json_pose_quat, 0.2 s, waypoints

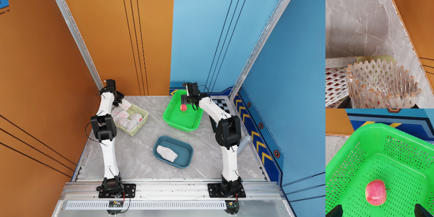R 566 -135 158, 69 8 -72, 10 -99 -1, 82. L 589 388 122, 53 3 -85, 74 -51 44, 56. Camera -135 50 879, 65 0 -76, 0 -100 0
{"right": {"position": [0.566, -0.135, 0.158], "rotation": [0.024, -0.925, -0.046, -0.375], "gripper": 0.082}, "left": {"position": [0.589, 0.388, 0.122], "rotation": [0.124, 0.833, 0.480, 0.246], "gripper": 0.056}}

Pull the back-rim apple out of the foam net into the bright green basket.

{"right": {"rotation": [0.024, -0.926, -0.046, -0.375]}, "left": {"position": [0.587, 0.389, 0.153], "rotation": [0.133, 0.827, 0.475, 0.270], "gripper": 0.016}}
